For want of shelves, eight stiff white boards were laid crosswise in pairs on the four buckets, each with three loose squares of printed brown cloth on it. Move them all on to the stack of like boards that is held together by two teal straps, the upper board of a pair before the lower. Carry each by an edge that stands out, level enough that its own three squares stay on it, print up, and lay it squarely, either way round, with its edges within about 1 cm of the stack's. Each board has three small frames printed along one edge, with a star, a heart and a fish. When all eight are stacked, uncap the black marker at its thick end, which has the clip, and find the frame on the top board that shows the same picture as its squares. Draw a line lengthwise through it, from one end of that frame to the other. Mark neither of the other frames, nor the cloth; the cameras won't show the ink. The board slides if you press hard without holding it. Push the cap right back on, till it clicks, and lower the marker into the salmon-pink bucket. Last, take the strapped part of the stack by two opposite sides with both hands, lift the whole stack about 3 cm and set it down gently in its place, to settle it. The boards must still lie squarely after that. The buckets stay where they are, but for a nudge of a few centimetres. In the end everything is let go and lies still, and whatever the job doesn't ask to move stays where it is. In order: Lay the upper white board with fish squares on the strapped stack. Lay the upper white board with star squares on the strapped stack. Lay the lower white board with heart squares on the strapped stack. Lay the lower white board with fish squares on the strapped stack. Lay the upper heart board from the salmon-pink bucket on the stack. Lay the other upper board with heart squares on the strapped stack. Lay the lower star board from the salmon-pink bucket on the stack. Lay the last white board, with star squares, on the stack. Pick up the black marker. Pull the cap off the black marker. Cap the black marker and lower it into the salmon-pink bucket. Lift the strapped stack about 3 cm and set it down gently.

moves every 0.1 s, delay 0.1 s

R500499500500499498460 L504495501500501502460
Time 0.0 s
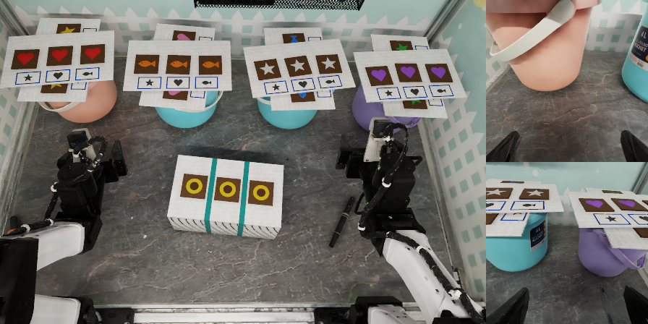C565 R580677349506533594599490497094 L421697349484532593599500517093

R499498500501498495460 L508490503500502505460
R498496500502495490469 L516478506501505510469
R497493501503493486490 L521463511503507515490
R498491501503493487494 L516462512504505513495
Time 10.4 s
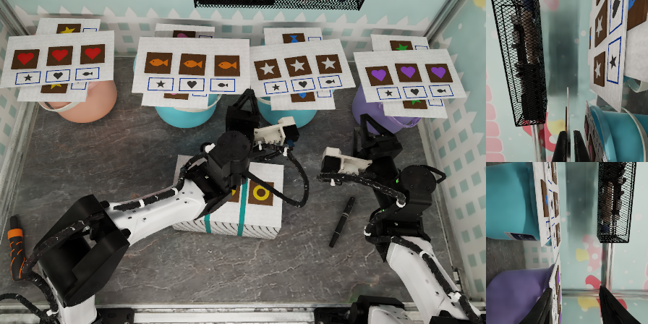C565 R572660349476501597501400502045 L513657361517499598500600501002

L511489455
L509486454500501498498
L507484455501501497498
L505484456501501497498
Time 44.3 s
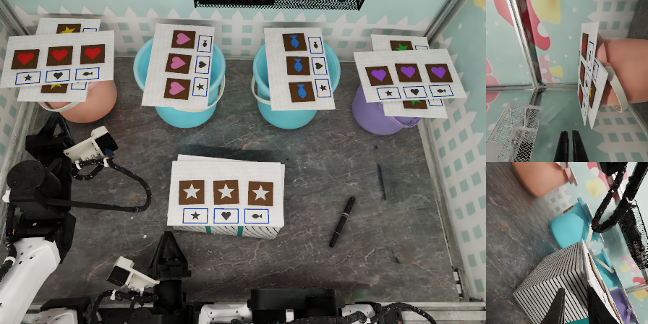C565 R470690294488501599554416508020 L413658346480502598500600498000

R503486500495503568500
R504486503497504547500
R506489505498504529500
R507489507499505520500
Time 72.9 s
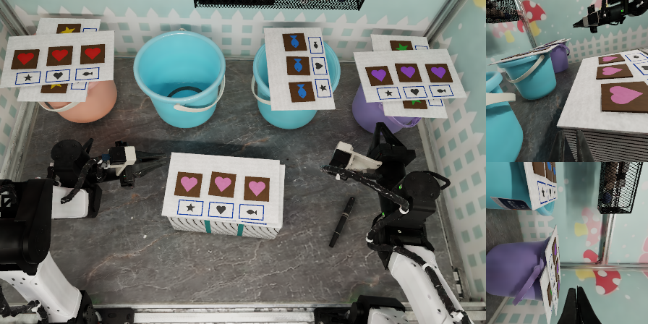C565 R582658347498501600500400501000 L466684335598500521521524405004

L500503500
L500504500
L500503500
L504503498499501500500
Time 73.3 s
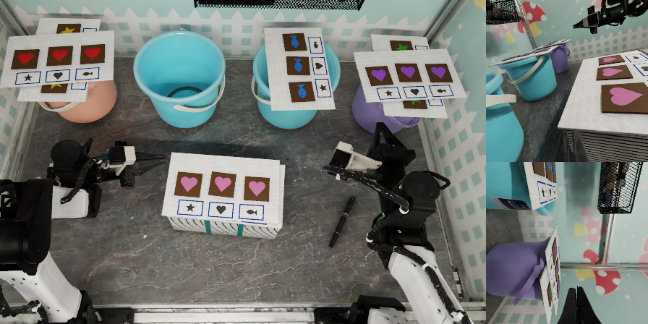C565 R582658347498501600500400501000 L466684335598500521521524405000

L507502496499502500500
L509502495500503500500
L506502496
L504502497499502500500
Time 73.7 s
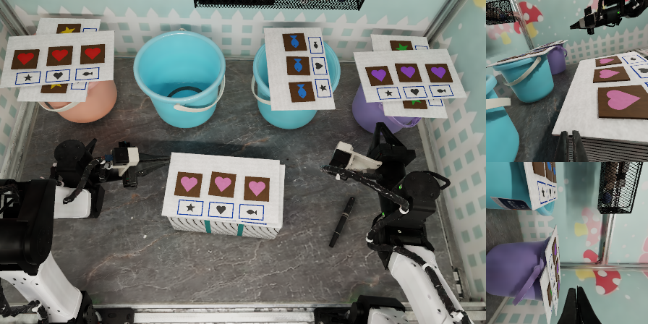C565 R582658347498501600500400501000 L468684334598500519518524405000

L505502497
L506502496500502500500
L507502495500503500500
L504502497
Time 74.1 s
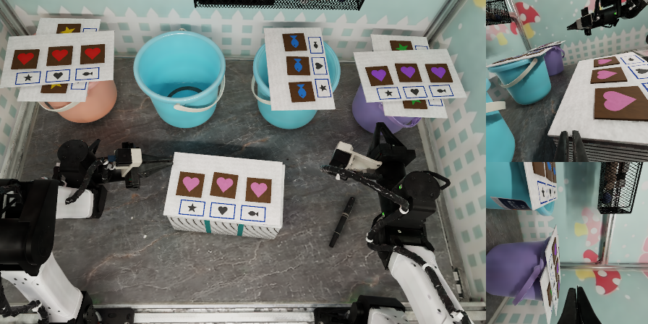C565 R582658347498501600500400501000 L470684334599500517517524404000

L501502498
L500502499
L500502499
L500502500
L500502500
L500502500
hold
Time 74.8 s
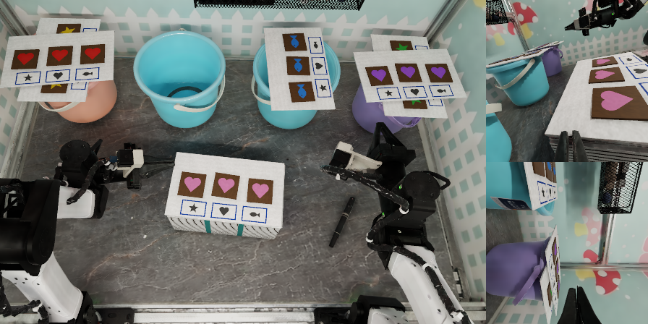C565 R582658347498501600500400501000 L471685333599500515515523404000

hold
hold
hold
R494501504500502500540 L496500500
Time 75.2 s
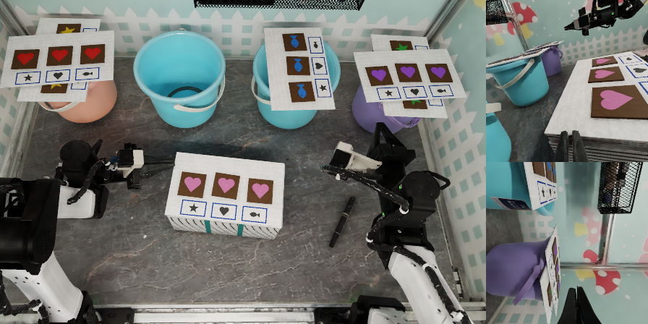C565 R582658347498501600500400501000 L471685333599500515515524404000

R488502507500504500540 L492500500
R476504513500507500530 L487495501500499500500
R473503517501512500506 L484489502500498500500
R478497517502514500500 L485487503
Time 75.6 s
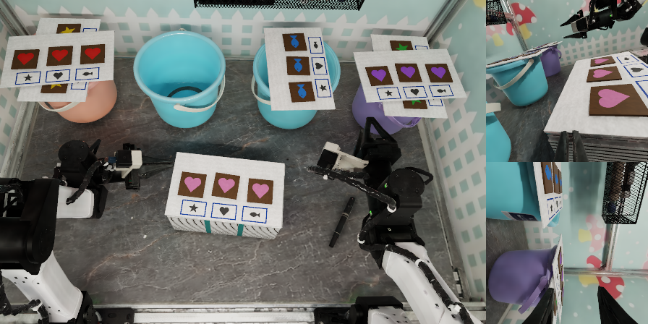C565 R573662349497505600500400505043 L469685333599500515514524404000

R485488515505517500500 L488482504502496500500
R492482512507517501500 L492479504504496501500
R492484510507516501500 L493479505505495501500
R494486509506514501500 L493481506505494501500
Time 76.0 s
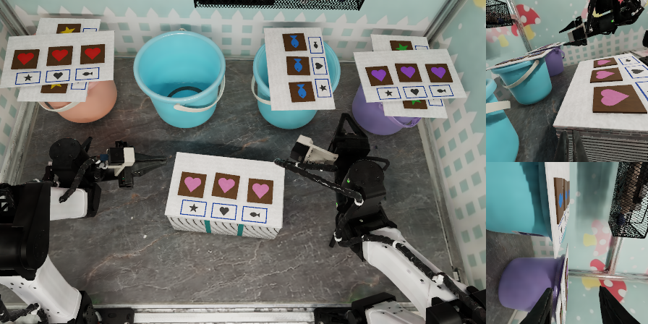C565 R563665352505507600498400507044 L467682333599500517516525405000

R496486508506512502500 L493485507504494501500
R499485506506510502500 L494489507503495501500
R499486505505508502500 L493489509504493501500
R498487505505507502500 L492489511506492502500
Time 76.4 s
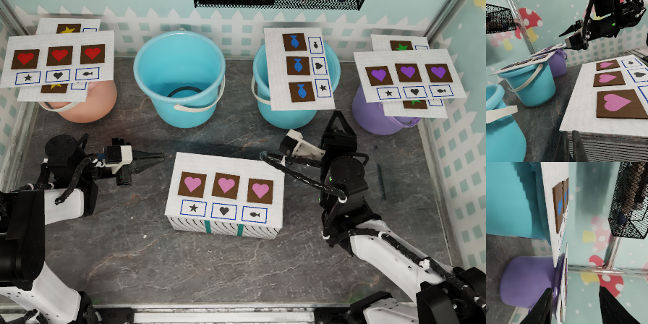C565 R560665354513506599498400506044 L466679334598500519518528406000

R496488505505506502500 L492489512508490502500
R495489505504506502500 L492488512509490502500
R495489505504506502500 L491488513509489502500
R497488505504505502500 L492489510508491502500
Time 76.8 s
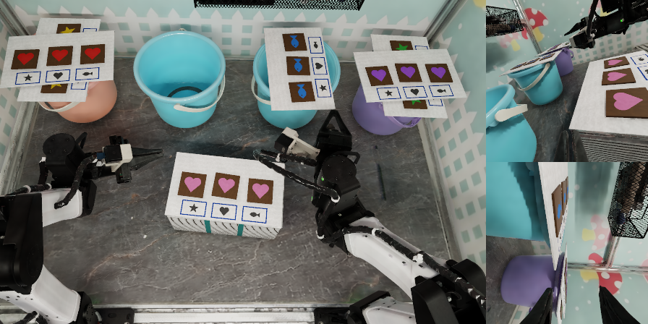C565 R558665354516505599498400505044 L465678336597501524523533408000

R500489504504504501500 L493490507506493502500
R502490503504503501500 L494491505504495501500
R501490503504503501500 L495493504502496501500
R501491504503502501500 L495493503502496500500
